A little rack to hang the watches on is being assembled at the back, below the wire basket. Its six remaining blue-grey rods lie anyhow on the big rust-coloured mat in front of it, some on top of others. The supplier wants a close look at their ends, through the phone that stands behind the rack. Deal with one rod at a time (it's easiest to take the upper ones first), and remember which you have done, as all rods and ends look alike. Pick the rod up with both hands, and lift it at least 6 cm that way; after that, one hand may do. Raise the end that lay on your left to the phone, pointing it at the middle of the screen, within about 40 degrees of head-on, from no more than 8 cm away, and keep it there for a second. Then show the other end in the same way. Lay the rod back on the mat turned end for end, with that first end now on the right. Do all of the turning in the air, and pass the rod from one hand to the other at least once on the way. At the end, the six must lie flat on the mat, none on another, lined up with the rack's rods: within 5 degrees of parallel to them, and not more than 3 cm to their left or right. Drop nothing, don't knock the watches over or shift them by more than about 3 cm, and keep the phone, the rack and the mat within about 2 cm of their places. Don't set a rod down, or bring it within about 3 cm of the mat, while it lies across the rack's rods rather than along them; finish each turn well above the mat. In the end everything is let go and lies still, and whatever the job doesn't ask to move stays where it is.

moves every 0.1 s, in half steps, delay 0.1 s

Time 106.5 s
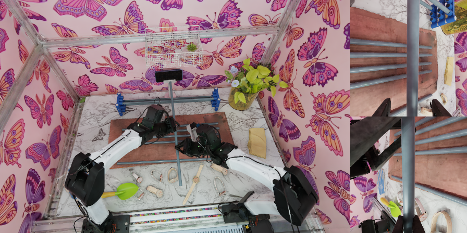C556 R497700339422558525562577514012 L498695368558569543577436499050

L498504498
L498504498
L498504498
L498504498
L498504498
L498504498
L498504498
L498504498498500500460
L498504498498500500460
L498504500498500500469
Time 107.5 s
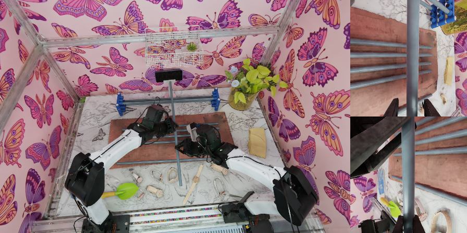C556 R497700339422558525562577514012 L498695368558569543577436499012

L498504500498500500488
L498504500498500502489
L498504500500500502489
R506498496500500500519 L498504500
R512494495500500500519 L498504500
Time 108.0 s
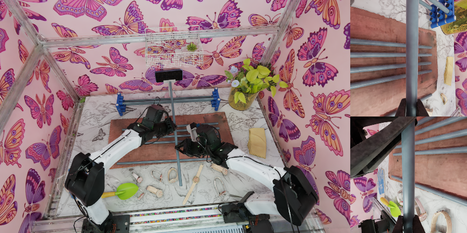C556 R497700339422558525562577514013 L498695368558569543577436499012

R523484491504506502516 L502500502504506504490
R535474486508512506500 L506494506510514507490
R545472479514510501500 L511486511519536517490
R554486477514506495500 L517478515528556526490
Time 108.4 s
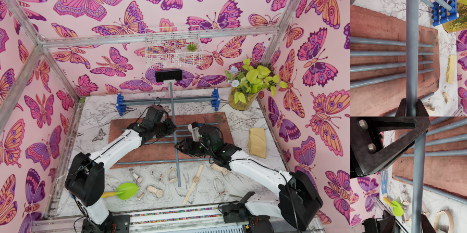C556 R499694338421553530559578519030 L498696367557571541579439495012

R554498475519498485500 L527470520538576534490
R556510471520490475500 L527480518543588543490
R556518465524482469500 L527494514549596549490
R556518465526476464500 L529500510555602552490
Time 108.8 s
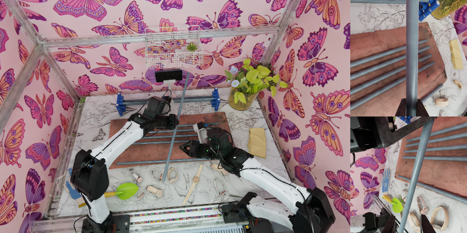C556 R504689334421551533560574530030 L503689370559572536580455460012

R550516463528470462500 L535506510563606550490
R546510463529466460500 L541508511569608548490
R542502465530462462500 L549512513573608547490
R542502463529458460500 L557514516577608545490
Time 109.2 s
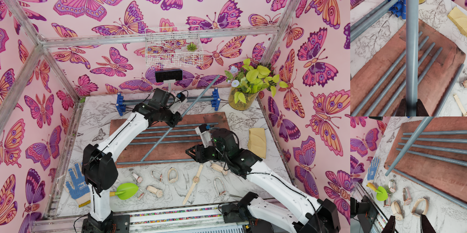C556 R510688330425559531565557550030 L507687372557576532557491419012

R542504465529458460500 L567516514580610541490
R540506462527456460500 L571518514580608539490
R540510466523456459500 L573522515580608535490
R540510470520456461500 L573524513580606531490
